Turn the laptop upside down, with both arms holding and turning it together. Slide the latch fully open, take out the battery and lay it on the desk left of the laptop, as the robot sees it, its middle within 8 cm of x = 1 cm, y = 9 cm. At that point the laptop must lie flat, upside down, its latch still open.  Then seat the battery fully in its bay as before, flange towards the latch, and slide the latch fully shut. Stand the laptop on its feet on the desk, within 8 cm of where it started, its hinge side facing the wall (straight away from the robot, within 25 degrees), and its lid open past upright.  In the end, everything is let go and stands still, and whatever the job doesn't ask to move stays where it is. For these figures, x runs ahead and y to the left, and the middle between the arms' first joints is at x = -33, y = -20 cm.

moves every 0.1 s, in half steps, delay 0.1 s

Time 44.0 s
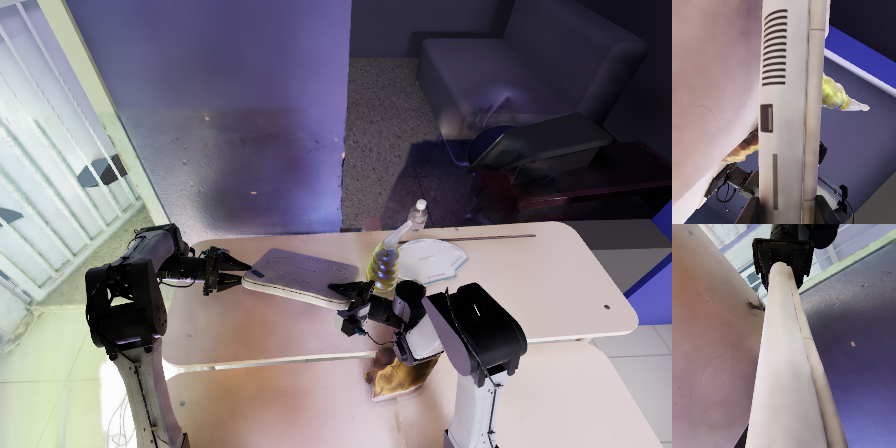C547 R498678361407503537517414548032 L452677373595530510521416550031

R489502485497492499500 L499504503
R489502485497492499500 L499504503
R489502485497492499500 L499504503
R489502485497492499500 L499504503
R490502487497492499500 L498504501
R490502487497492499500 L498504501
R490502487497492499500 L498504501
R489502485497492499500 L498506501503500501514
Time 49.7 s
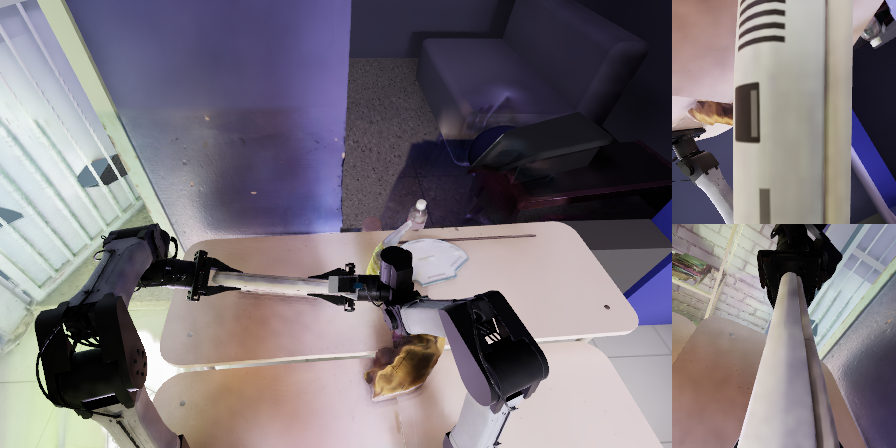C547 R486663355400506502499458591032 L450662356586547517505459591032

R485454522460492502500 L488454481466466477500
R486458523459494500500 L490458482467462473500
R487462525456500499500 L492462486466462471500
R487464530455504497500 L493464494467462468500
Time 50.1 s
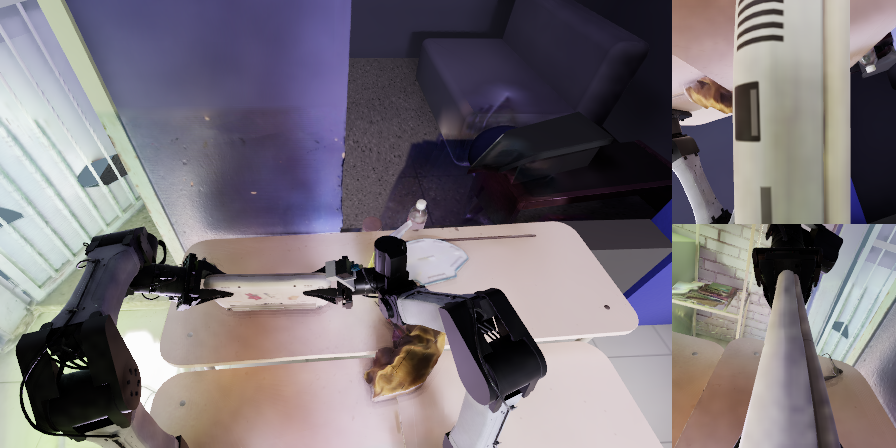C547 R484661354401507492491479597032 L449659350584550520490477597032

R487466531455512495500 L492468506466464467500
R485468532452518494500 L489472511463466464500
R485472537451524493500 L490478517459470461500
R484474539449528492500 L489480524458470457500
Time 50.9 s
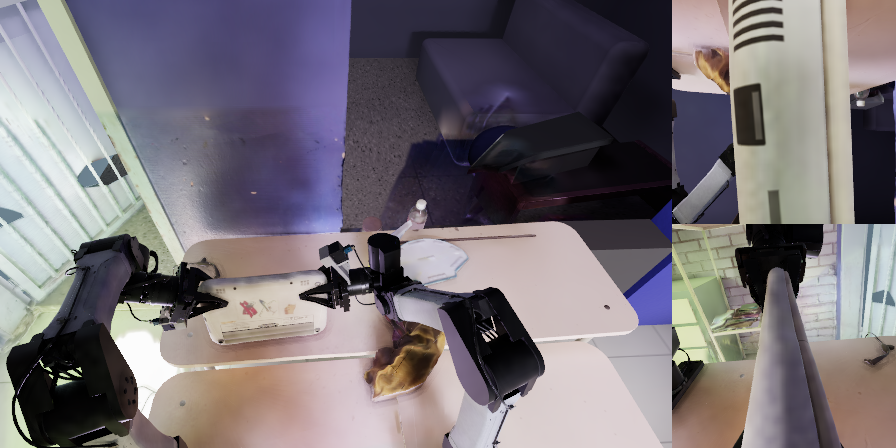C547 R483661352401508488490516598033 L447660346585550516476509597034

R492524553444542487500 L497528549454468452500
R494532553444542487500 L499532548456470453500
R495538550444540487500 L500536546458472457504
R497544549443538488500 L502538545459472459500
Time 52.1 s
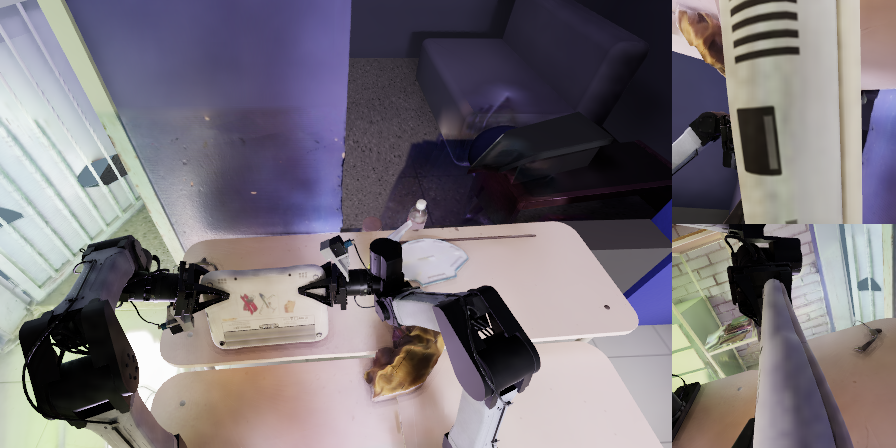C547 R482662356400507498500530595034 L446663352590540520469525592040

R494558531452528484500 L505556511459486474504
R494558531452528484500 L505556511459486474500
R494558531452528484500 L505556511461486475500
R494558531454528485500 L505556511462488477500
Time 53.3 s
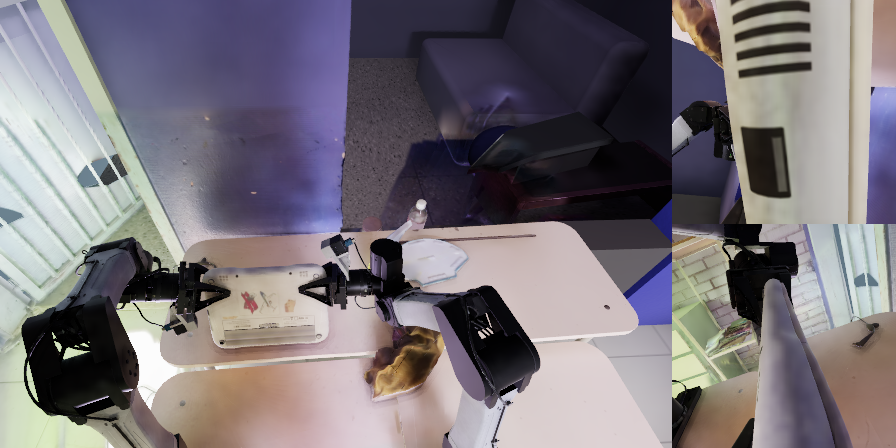C547 R483663356400507499502535594033 L446663354591535522467529590042

R492556527461524484500 L504552500466496486500
R492554527461524484500 L504552498466496486500
R491554525461524484500 L504552498468496485500
R491554525461524486500 L504552498466496486500
R493554525461524486500 L506552498466496486500
R500500500500500500500 L500500500500500500500
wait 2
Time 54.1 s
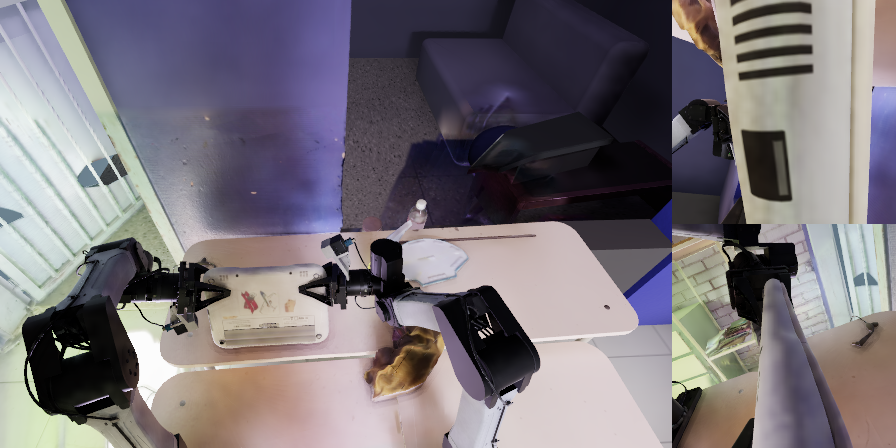C547 R483663356400507499502535594033 L446663354591535522467530589042

R499502503
R498502505
R500506504497504499514 L498504501499500498514
R502508506497504499511 L496506502499500498509
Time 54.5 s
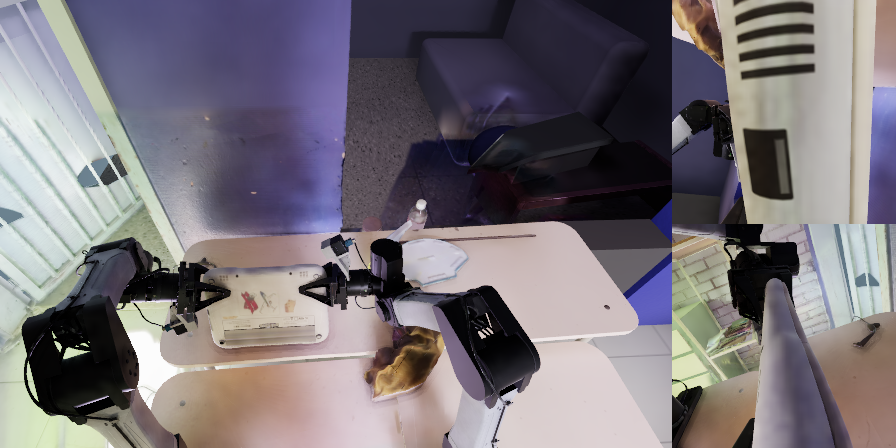C547 R483663355400507497500535594040 L445663355591534524466528590049

R509518507492510497507 L492516497495500498505
R514522513489520494500 L493528488487502499500
R520530516485526491500 L490536482482502499500
R523532518481528491500 L486546482480502498500
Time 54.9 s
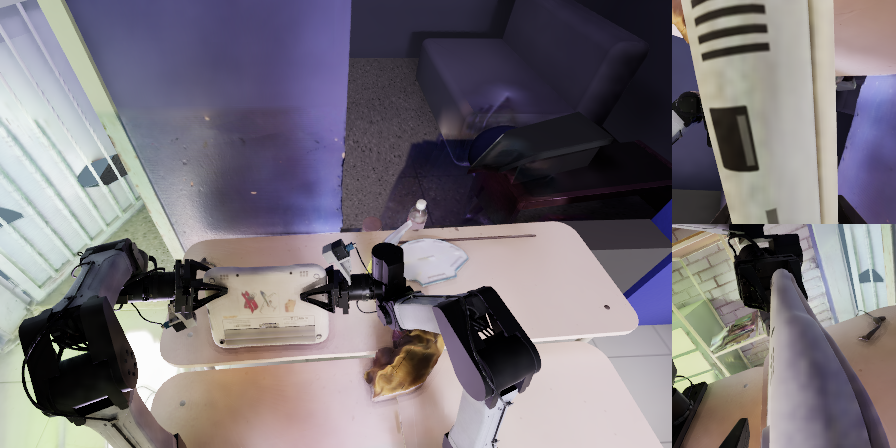C547 R485666353400508500503537593044 L443662356590532528464526590051

R525536522480532489495 L485552480474502496495
R526540526478532490495 L488558477467502494495
R515530535469534489494 L497554488453502492494
R505520543459534491494 L506550498441502488494
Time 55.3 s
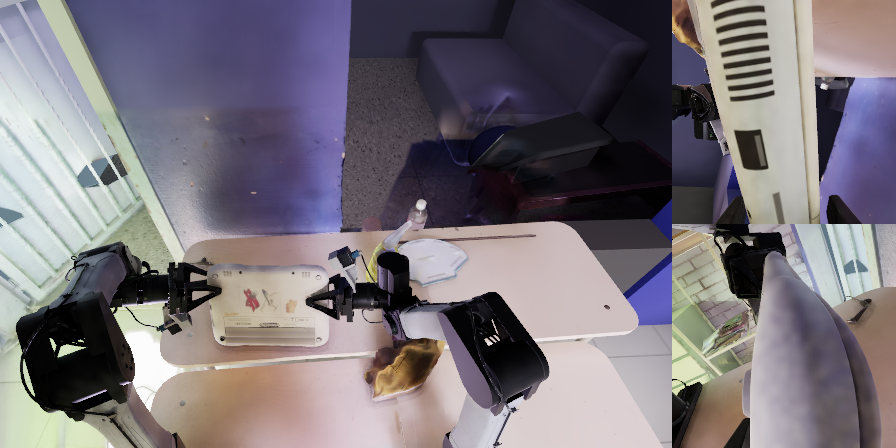C547 R488670353401512506511543590039 L439665357590531529461530587046

R498516557453538492494 L511548511430500489494
R496514567453542492494 L514548518424500489494
R492508577462544492494 L516550517420498491494
R486502589477544492495 L520558517419500493494
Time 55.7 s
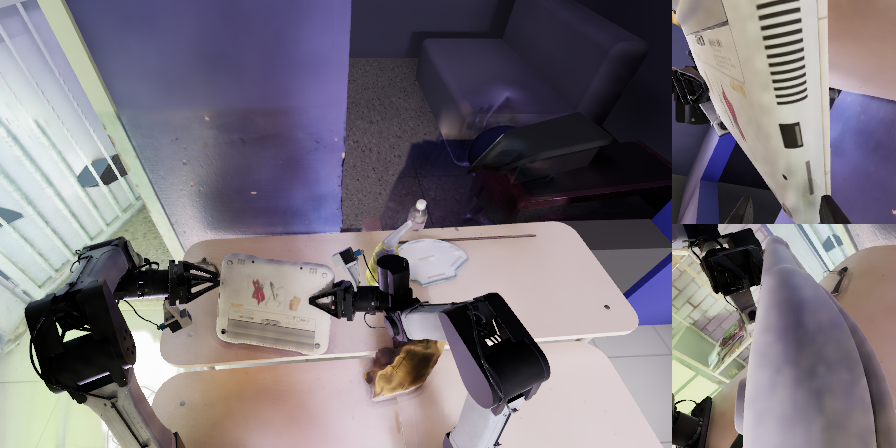C547 R489675356403519512522567570035 L437668364591531528460548578037

R483508598485546489495 L519566514423500498494
R482512606493548488507 L517572514430502504494
R487516612498552486500 L515576511443508509494
R496522617502554484500 L513578510454514515494
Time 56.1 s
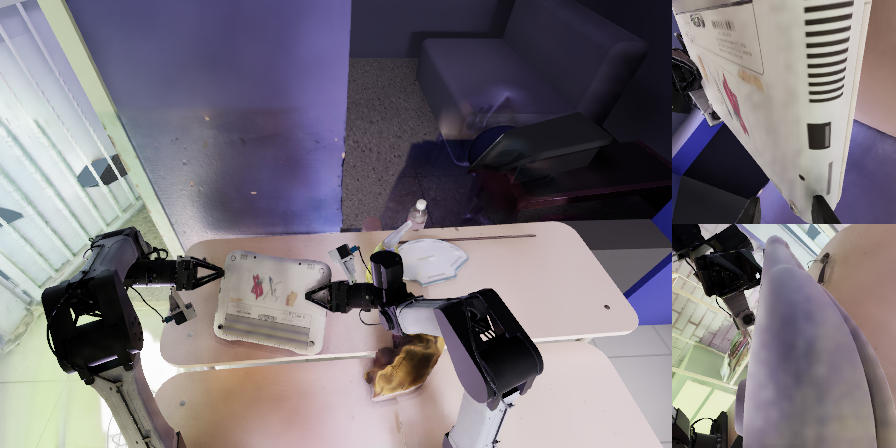C547 R486678359404523514527579556035 L437672371591535523459565564028

R502526621509556481500 L515584504462520518494
R506530626517558478500 L519586498466522521494
R509536618516558467517 L522586480469524529540
R511546613515560459517 L526586463473526533540
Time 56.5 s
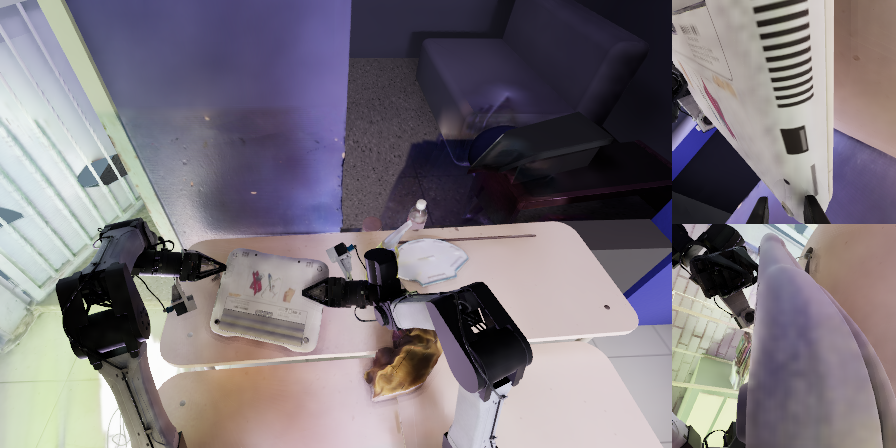C547 R485682363406529518534583544042 L437677376589542519456563564039

R515544600518552462517 L526588454478526535539
R509510587529536477506 L516588452482522534518
R505512583537530480508 L511576450485520532525
R503514579540524483505 L508556453490518533516
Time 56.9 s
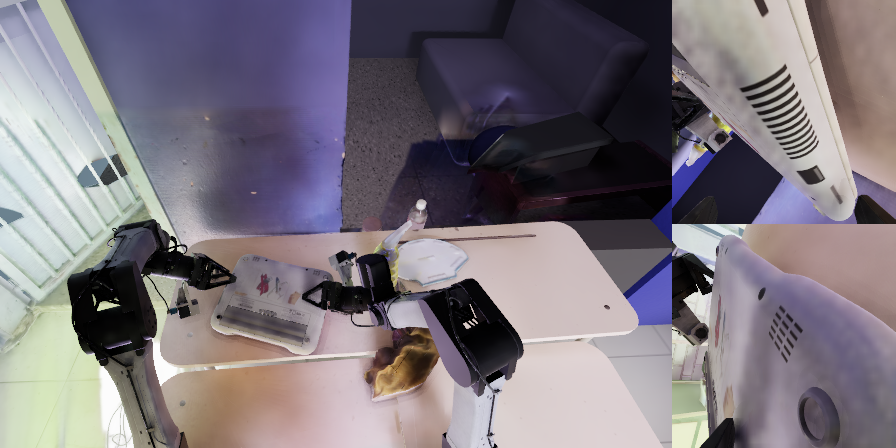C547 R487693366414544525550581531062 L439686374584553511454559566085

R502506575539522485500 L509536459492516527509
R516512567536526482500 L498528464488510523500
R528516560534528477500 L486530467483506516500
R530516559532528478500 L490534465479504513500
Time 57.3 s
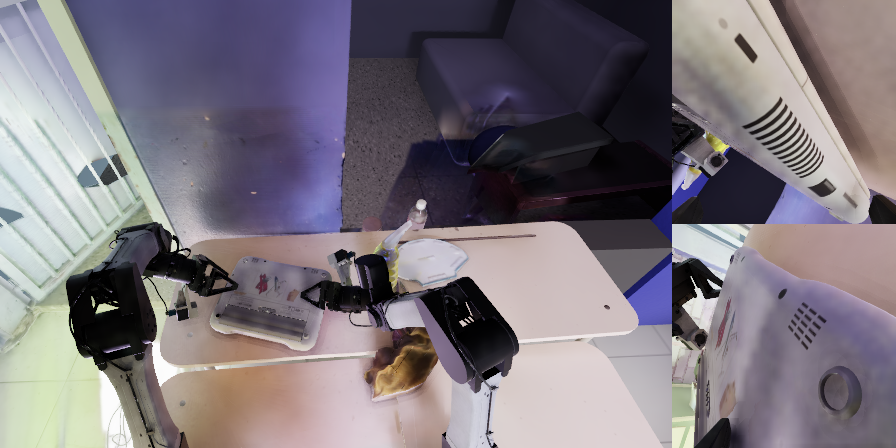C547 R486693367414542528550578537065 L438687374580558512451552570094

R536516559532532473506 L487534464477504512500
R542516558531534471506 L482534464476502510500
R548516558531534471505 L480532463476502510500
R548518556526532474500 L487532464476502510500
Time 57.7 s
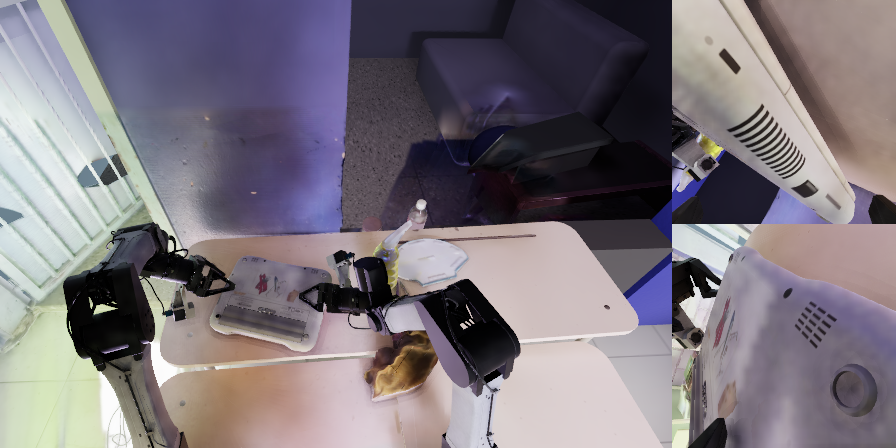C547 R486693367415543532553574541070 L435687374579560514449552569094

R550518557524534475500 L489532463475504508500
R554518555521534474500 L491532465475504508500
R558516556521536474500 L487532464475502508500
R558516556521536474500 L487532464475502508500
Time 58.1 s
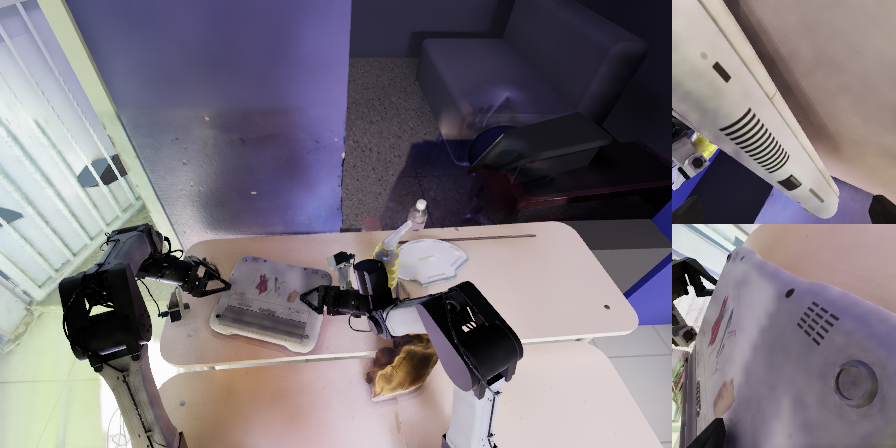C547 R487693366417543536556570545072 L433688373578560516447552567094

R557516556518536475500 L493530464475504508500
R553516558516536476500 L500530465475506507500
R551516559515534478500 L505530465475506507500
R548514558515534478500 L505530465475506507500
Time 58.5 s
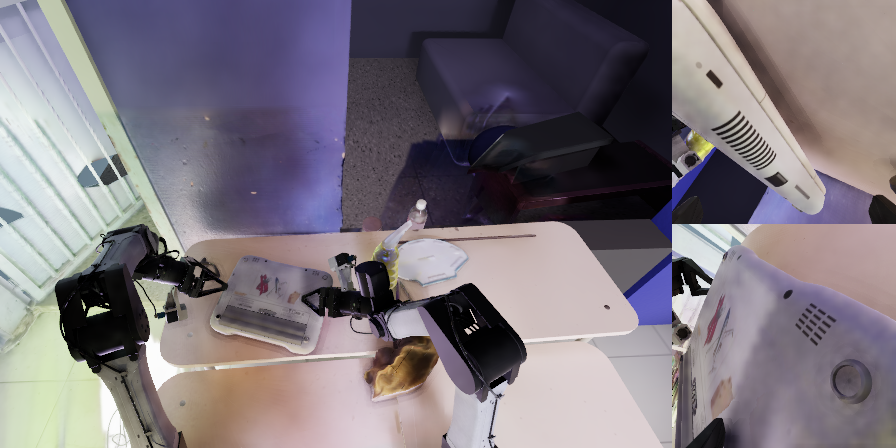C547 R488693366418544537557569545072 L431688373578561516446552566094

R548514558515534478500 L504530464475506507500
R548514558515534478500 L506528467476506506500
R548514558513534479500 L505526472480506504500
R548514556513534479500 L507520480486504502500
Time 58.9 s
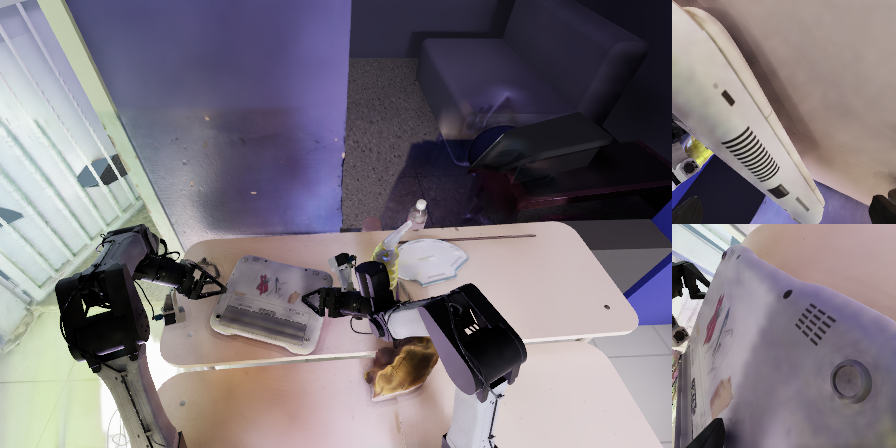C547 R488693366418544537557568546072 L431690370576564511445555563094

R546514557511534480500 L503512488492502501500
R545514555511534480500 L502502495
R542514552510532483500 L504500498
R538514549508532483500 L504498500
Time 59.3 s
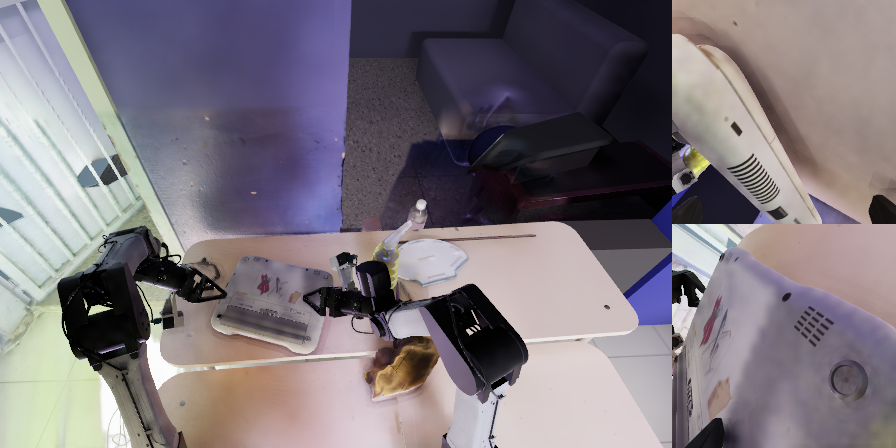C547 R489693367419545539559566546073 L431692369576565508445557561094

R535514546507530486500 L504498500
R531512543507528486500 L503498501
R530512539505528487500
R527512538505526487500
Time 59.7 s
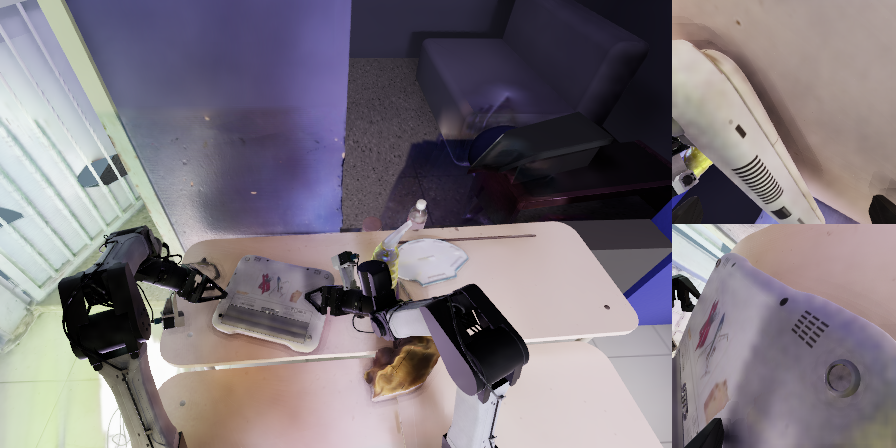C547 R491694370422546543563564545073 L431692369576565508445557561094

R521512528502520490500
R505508507497508497500
R479506481492492506500
R458506462489482509500
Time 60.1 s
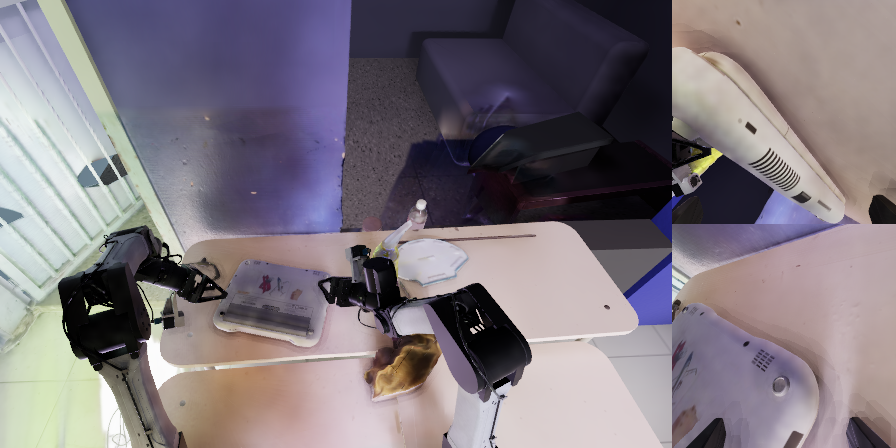C547 R500694379437549560576554536072 L431692369576565508445557561094

R458504462488480512500
R459504461488480512500
R465504465488480512500
R469504468489482511500
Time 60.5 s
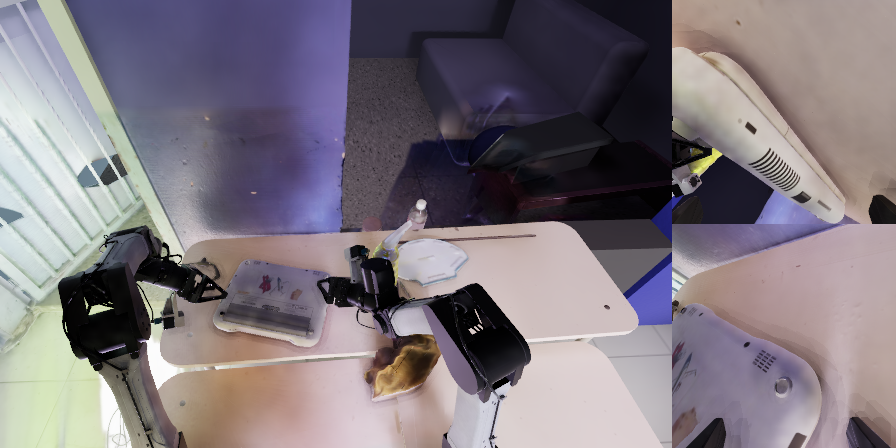C547 R498694378436549559575555537072 L431692369576565508445557561094

R475504472491484508500
R481506476492486508500
R488506483493488505500
R493506490494492502500
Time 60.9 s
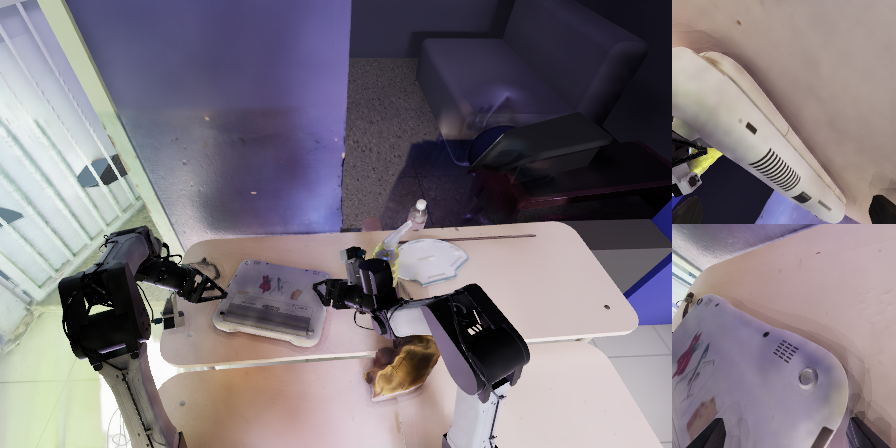C547 R495694375430548553570559539072 L431692369576565508445557561094

R499508494
R503508497
R501508497
R501508497
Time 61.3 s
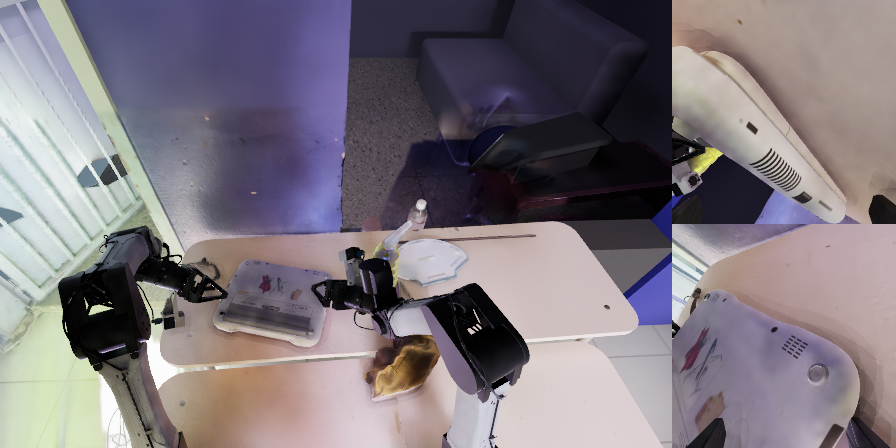C547 R495694375429547552570560540072 L431692369576564508446557561094

R501508497
R501506497
R501508497
R502508499
R502506499
R504506498
R510506487509494490500 L500480500511508511500
R517504473516486482500 L500462500522516521500
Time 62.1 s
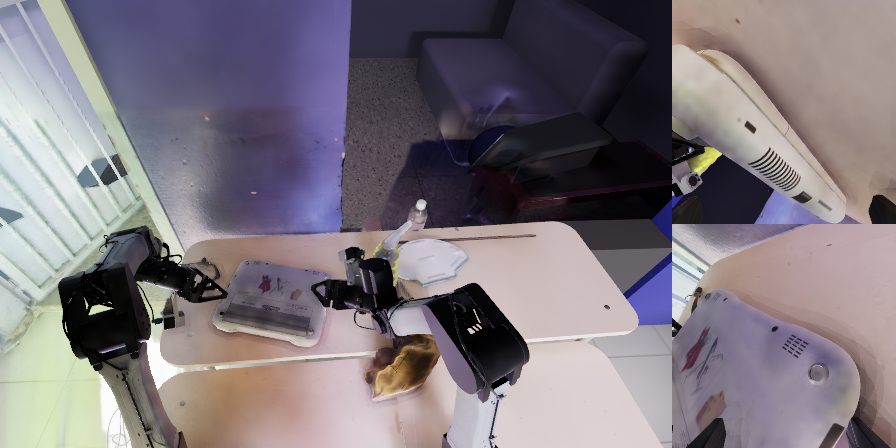C547 R495694374429548552569560541072 L431692369576564508445557562094

R523502462525480476500 L500446500532522530500
R531496454529476472500 L499436498538528538500
R532484454531476471500 L498444496537530541500
R535474455535476470500 L496458495534530544500
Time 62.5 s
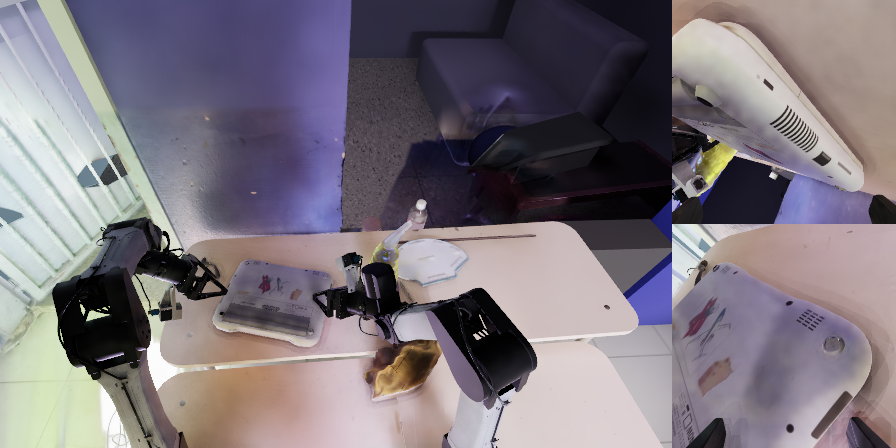C547 R496695367428550547569548555072 L433682369568572511446539575094

R533458455538476473500 L500468496532532545495
R531444456543474473500 L505470496533532547495
R529436461545472474500 L517472495531534548494
R524422475552472478500 L526472495531534548494
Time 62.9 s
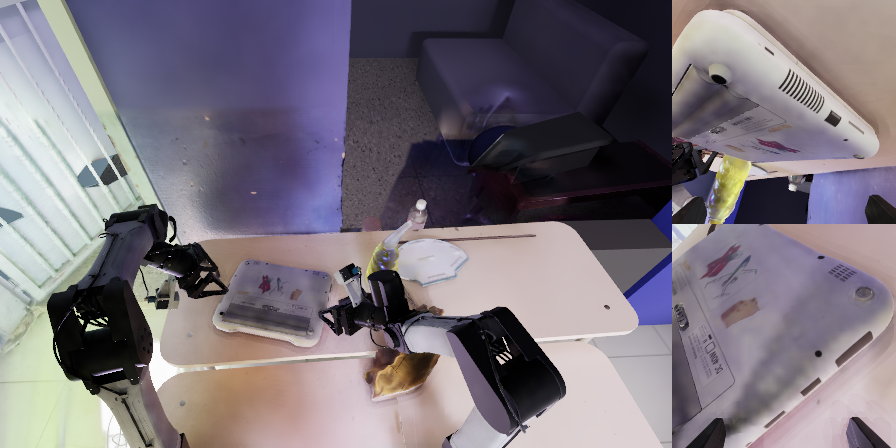C547 R500694357429557541566533568072 L437676367556582513454518587089

R522420484555470481495 L533478497529534548494
R521426489555470481495 L533486497529534548494
R522434491555470481494 L512494503543564545494
R521436489556470483494 L493498509555594542494
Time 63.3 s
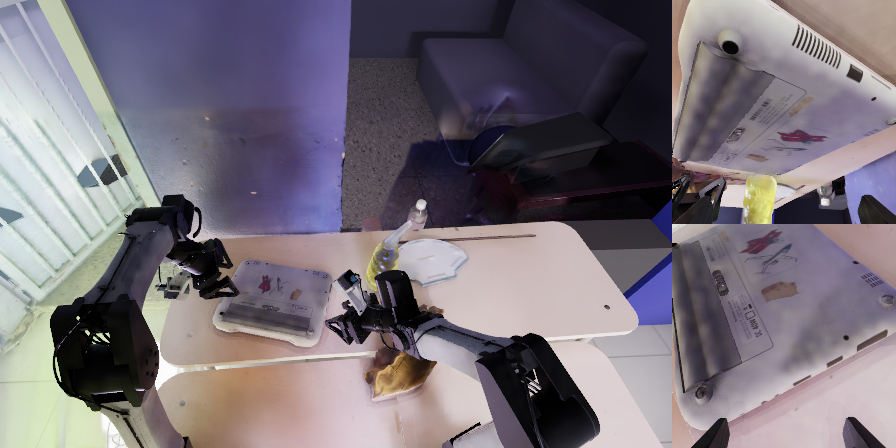C547 R503688352428559538556515582066 L446673364543589513472499596080

R519436490556470483494 L479498518564620538494
R519434490556470485494 L476500515568634538494
R518436492558470484494 L479498513570642537494
R520436491556470485494 L480498515571648539494
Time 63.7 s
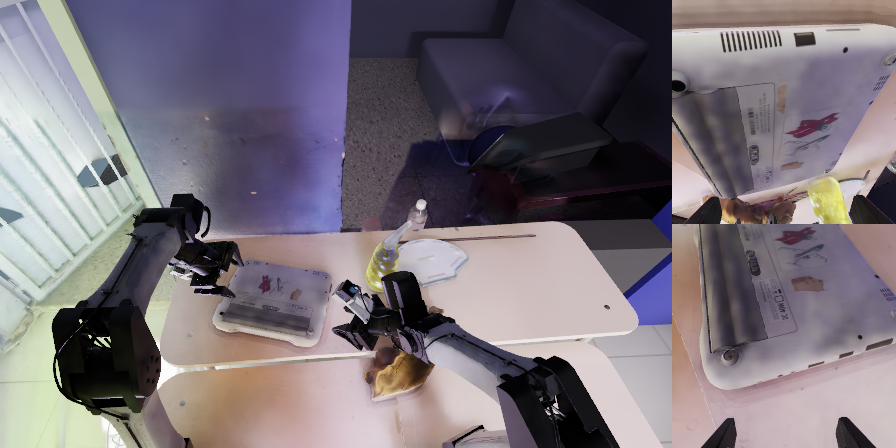C547 R506685347428560535542497591057 L446673365540591515530472591071

R518440492556468485494 L482496514573650538494
R518442492556468485494 L482496514573652538494
R517442495556468485494 L482496514572652537494
R516438496557468486494 L482496514572652537494
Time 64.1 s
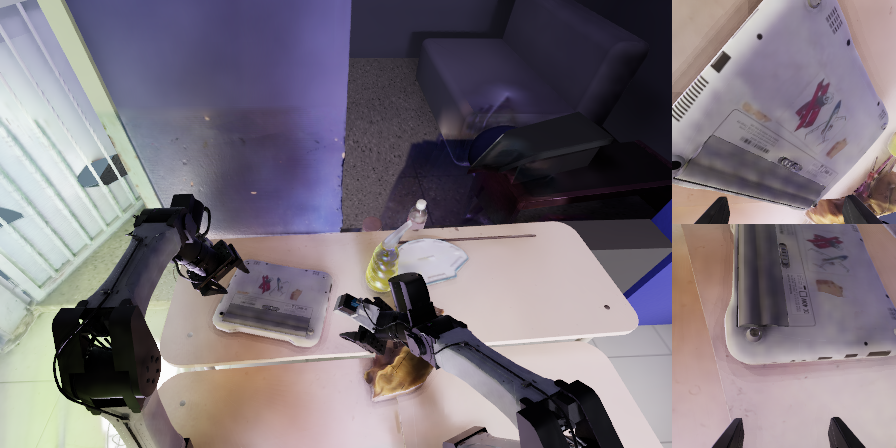C547 R508683342428562532525481595049 L446674365539591516583458538062

R517438499557466486494 L482494514572652537494
R516436502560466488494 L482494514572652537494
R513434505560466488494 L482494514572652537500
R511432506561466489494 L483494516572654537500
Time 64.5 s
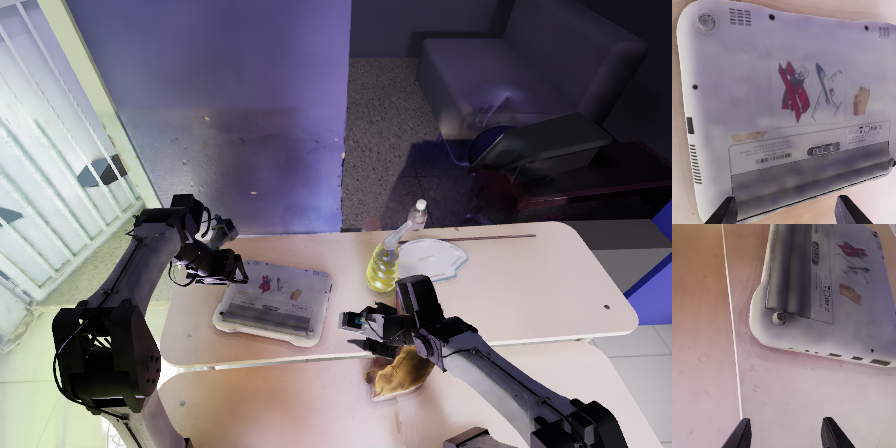C547 R511681338428564528507466594040 L446674364539590517587469462055

R510432509561464491494 L483494516574654536500
R511436511561464491494 L483494516574654536500
R509440511561464489494 L501494513558624540495
R510440513561464489494 L518494507547592543495
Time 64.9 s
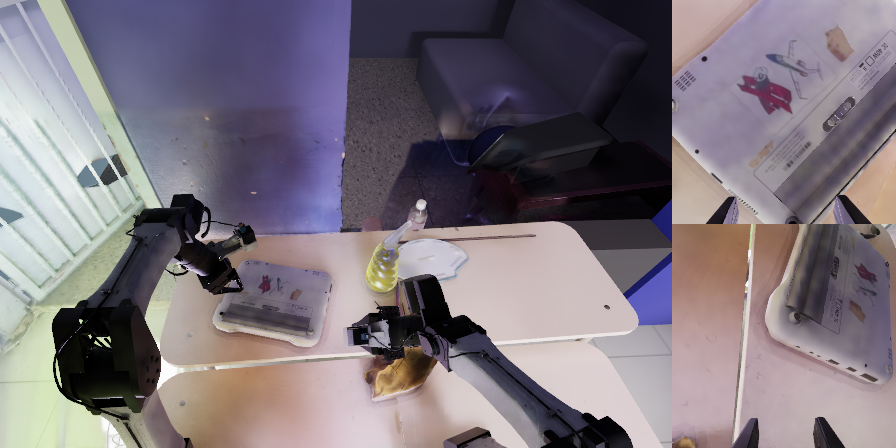C547 R513679335428564525488452587032 L446674364539591516543498410053

R511442515561464491494 L533494506537568547494
R512444517561464491494 L545490503533556547494
R506448519552474495494 L537486506530544546494
R500448522543484499494 L525490509526534541494
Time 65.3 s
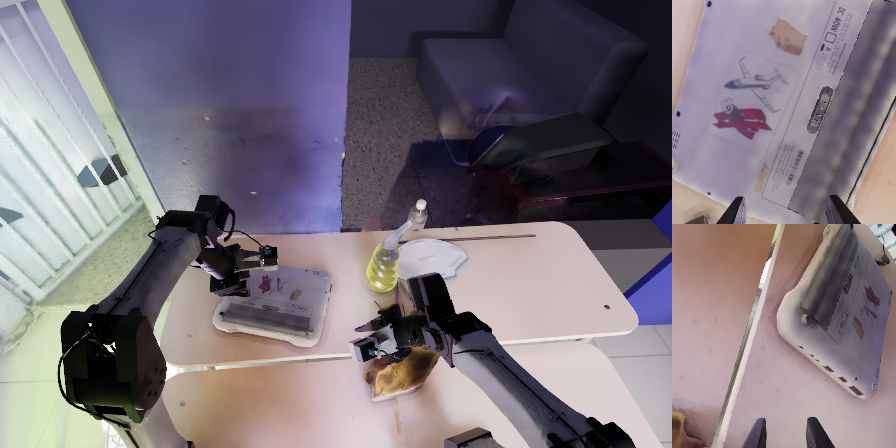C547 R515678334427565522470441575023 L455674361527595516510514402044

R499450524536492502494 L516492513522528536494
R500450526532496504494 L511492515520522531494
R498448527531498506494 L506490515517518525494
R499448529529500507494 L504488516516514522494
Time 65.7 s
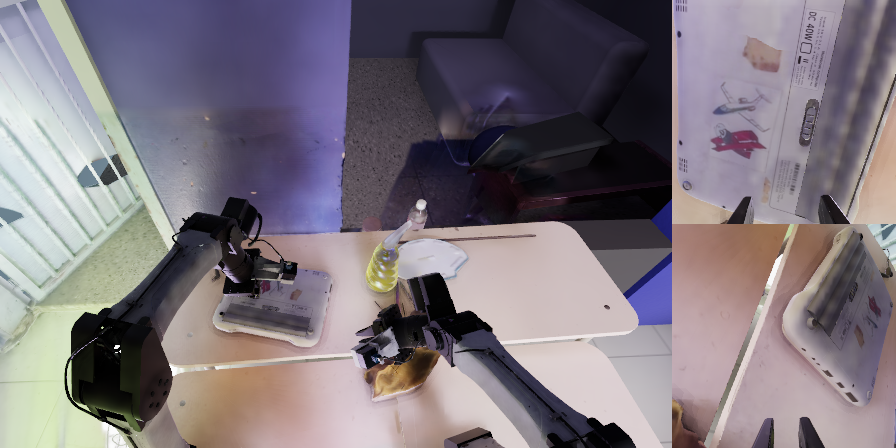C547 R515678334427565522466438571014 L459675359516597518495519402036

R498454527527500506495 L504488516515512520494
R497468523519502505495 L507488517514512518494
R497484514510500502495 L509488516513512516494
R499496507504502500495 L507488517513512514494
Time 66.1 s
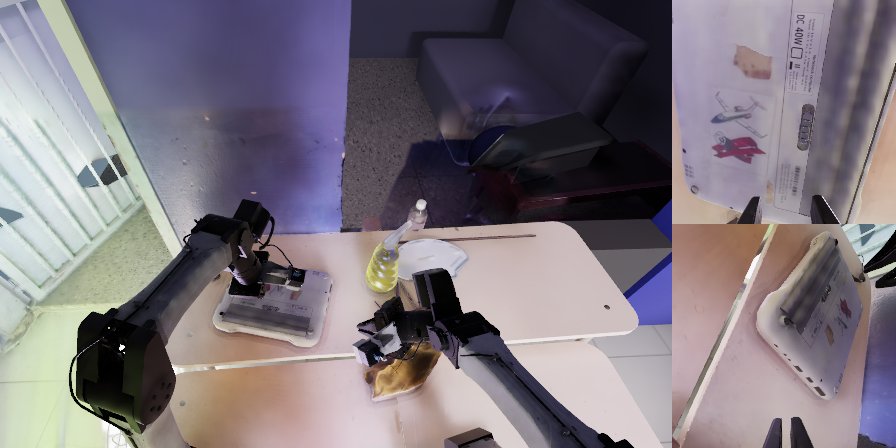C547 R515672337426560529468430564003 L462675359510598519488520403027

L503488518512508512494
L498488520510506509494
L496488521511504506494
R502504499 L496488521510504504494
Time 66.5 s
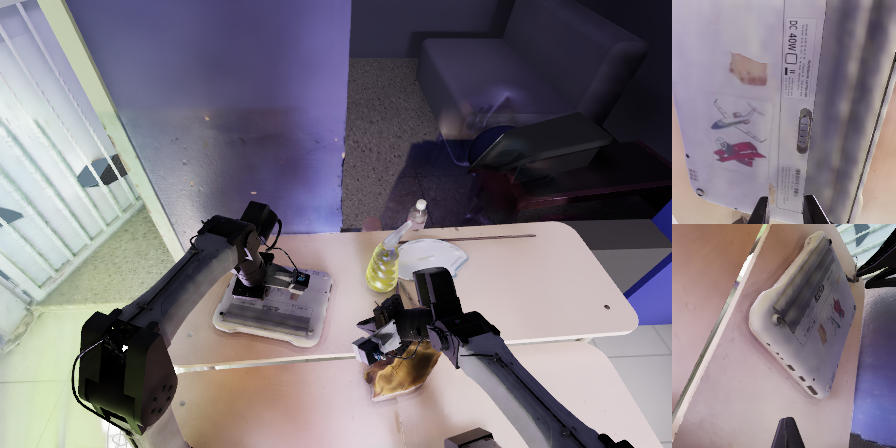C547 R515671337425559530468429563000 L463675358508598519485520403019

R504504498 L496488521510502504494
R504504498 L496488521510502504494
R504504498 L498488520510502504495
R502506499 L501488517508502503495
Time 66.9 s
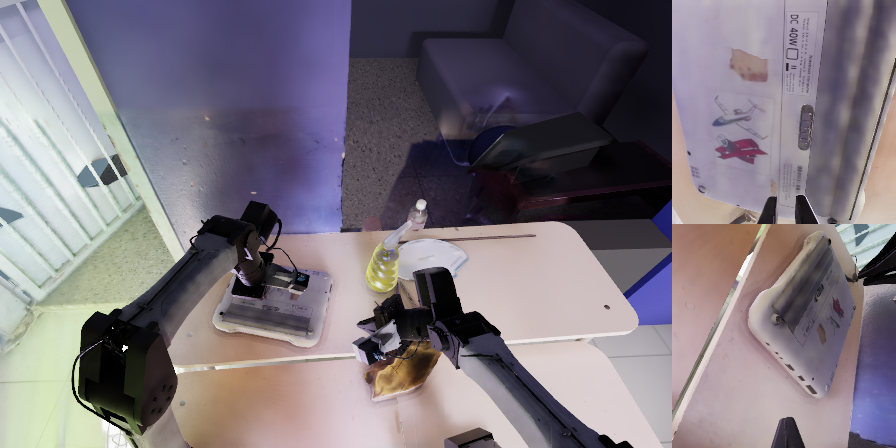C547 R515671337425559530469429563000 L462675359506598521484522404010

R501506497 L501492513506502499495
R501506497 L503496507502500499495
R501506497
R501504497
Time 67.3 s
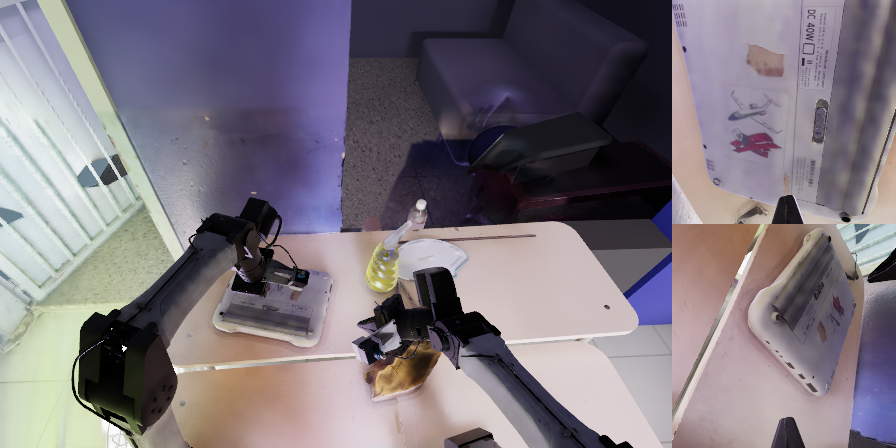C547 R515671338426560531469429563000 L462673361506597524483525405000

R501504497 L501504497
R501504497 L501504497
R501504497 L501506497498500501507
R501504497 L501504497
R499504498 L501504497
R499504498 L499504498
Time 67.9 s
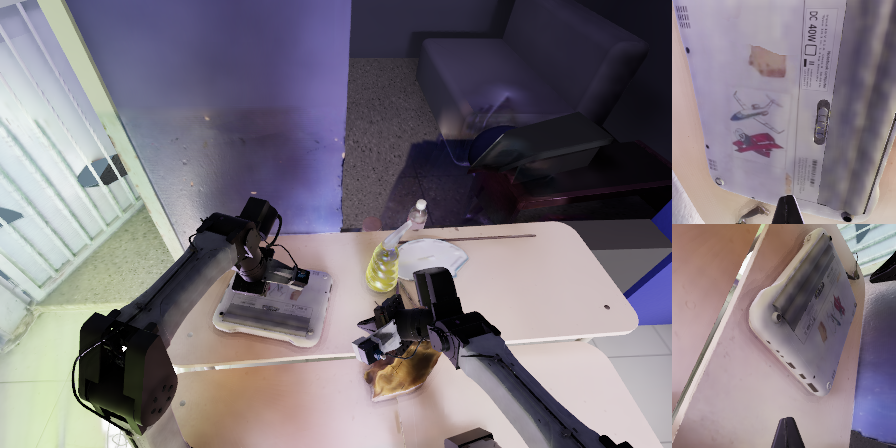C547 R515671337426560530469429564000 L462673361506597524483525405000

L499504498
hold
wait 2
L502530490
L504550485
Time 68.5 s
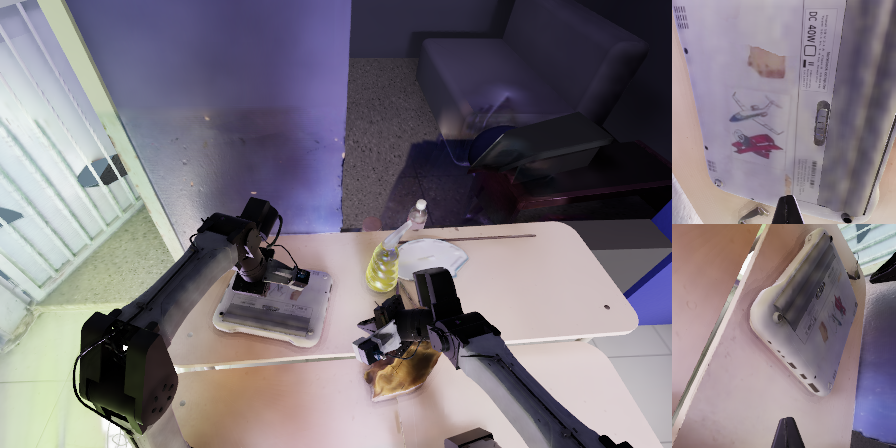C547 R515672337426560530469430564000 L462674361506597524483525405000

L505566481500502500500
L504546490
L507526501510500498500
L508512508514498496500
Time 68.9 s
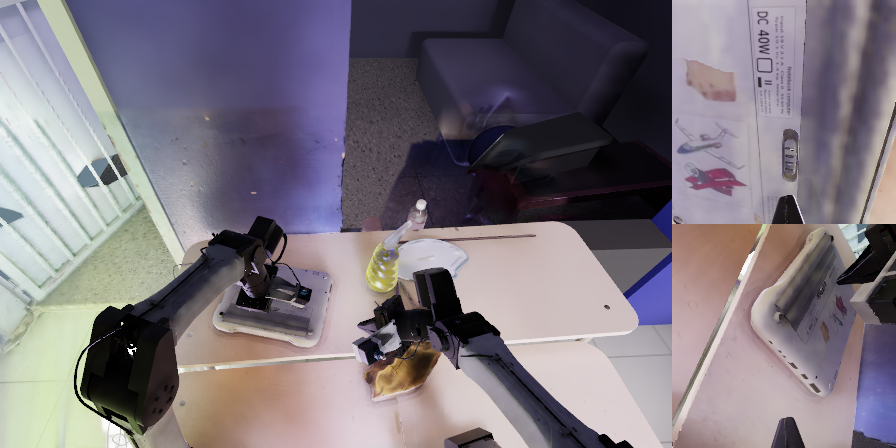C547 R515672337426560530469430564000 L463686357504598519481519404000

L506510504512498497500
L503508501509498496500
L501504502509498496500
L502502504509498496500
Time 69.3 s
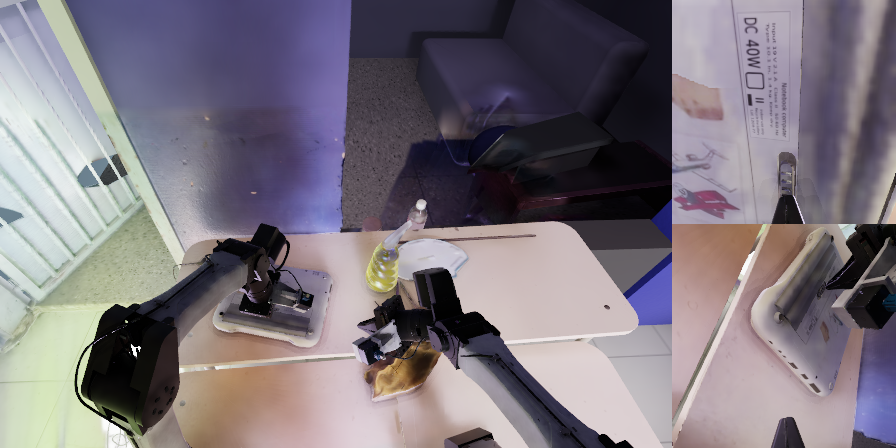C547 R515672337426560530469430564000 L463690357504598520480520404000

L502502504509498496500
L502502504509498496500
L501500502507498497500
L500502500506498498500
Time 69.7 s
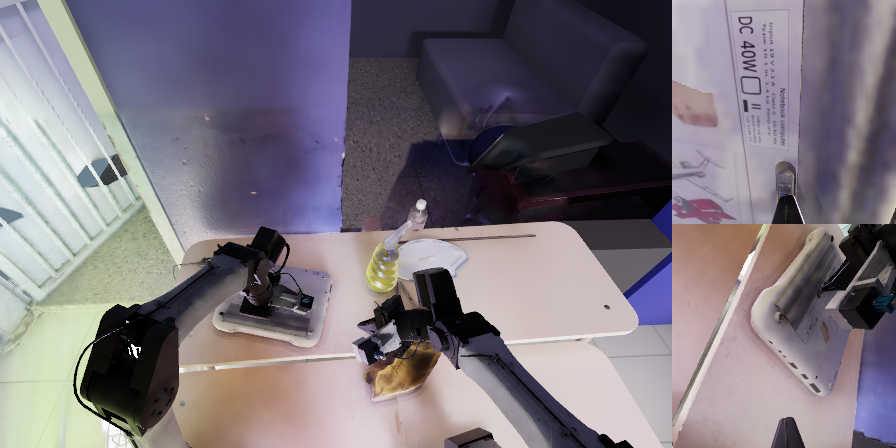C547 R515672337426560530469430564000 L463691357505598521480522404000

hold
hold
hold
L504506500
L509512501
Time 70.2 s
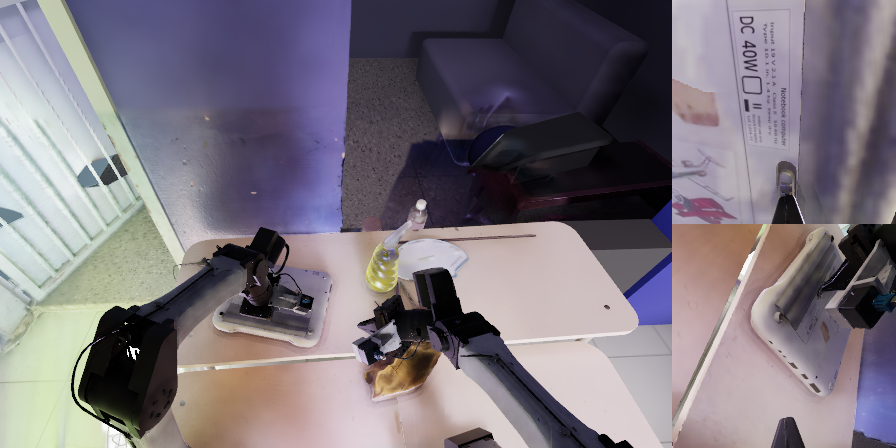C547 R515672337426560530469430564000 L463691357505597523481523405000

L514510498
L520510496
L520510496
L522510495
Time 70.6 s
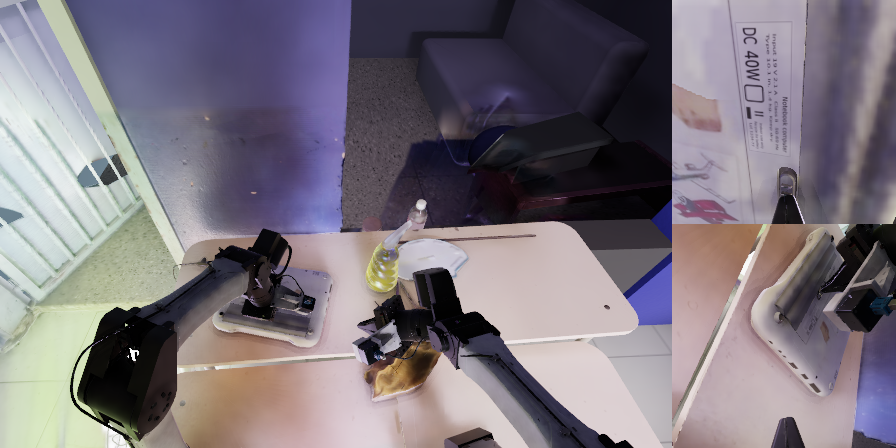C547 R515672337426560530469430564000 L465691357504597524481524405000

L521510493
L520512491
L511510491
L506510493
